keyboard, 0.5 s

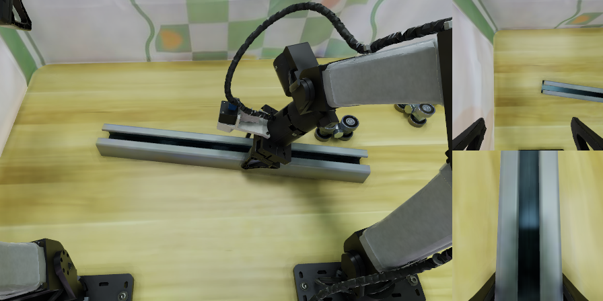R 53 527 338, -53 85 5, 11 1 99, 55. L -298 251 352, -2 88 47, 100 1 4, 93. Camera 554, 1 84 55, 100 -2 0

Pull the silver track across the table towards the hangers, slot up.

R> d28 f8 s1 q4 x41
